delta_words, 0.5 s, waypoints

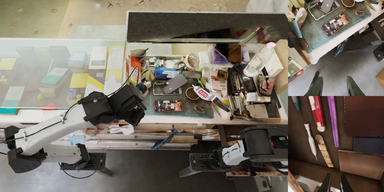R 524 895 164, -4 94 35, -11 34 -93, 16. L -16 651 273, 43 85 31, 79 -19 -58, 40. Camera 887, 1 88 47, 100 -1 0

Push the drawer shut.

R right 36 up 13 near 126 tipaway 9 ccw 4 tipright 5 close 16 L open 1
